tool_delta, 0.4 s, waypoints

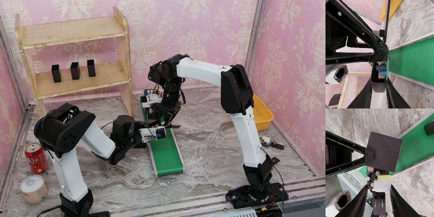R 10 705 888, -18 97 -19, 43 25 87, 48. L -57 725 893, 45 24 86, 20 91 -36, 28. Camera 852, 0 58 81, 100 0 0

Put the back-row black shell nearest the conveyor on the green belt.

R512508502499502500493 L499500500501499499494
